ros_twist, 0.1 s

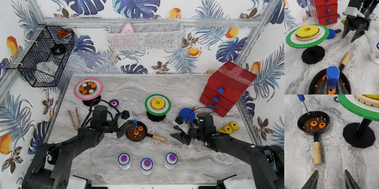R 278 -116 70, 38 74 -56, 89 -46 0, 44. L 288 91 132, 28 -90 -34, -96 -28 -5, 14. Camera -116 58 874, 62 -1 -78, -1 -100 1

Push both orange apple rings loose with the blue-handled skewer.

right_twist: {linear: {x: 0.057, y: -0.083, z: 0.063}, angular: {x: 0.05, y: 0.04, z: -0.67}}
right_gripper: {position: 0.045}
left_twist: {linear: {x: -0.040, y: 0.118, z: 0.050}, angular: {x: 0.67, y: 0.19, z: -0.02}}
left_gripper: {position: 0.000}
